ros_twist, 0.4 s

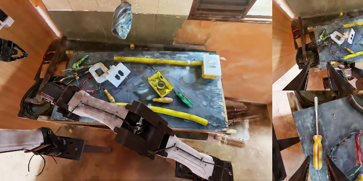R 160 253 36, 6 38 -92, 98 -18 -1, 42. L 289 412 260, 44 -8 -89, -17 -99 1, 45. Camera 30 -72 638, 39 11 -91, 14 -99 -6

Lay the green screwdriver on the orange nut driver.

right_twist: {linear: {x: 0.054, y: -0.277, z: 0.011}, angular: {x: -0.06, y: 0.02, z: -0.31}}
right_gripper: {position: 0.042}
left_twist: {linear: {x: 0.000, y: 0.000, z: 0.000}, angular: {x: 0.00, y: 0.00, z: 0.00}}
left_gripper: {position: 0.046}
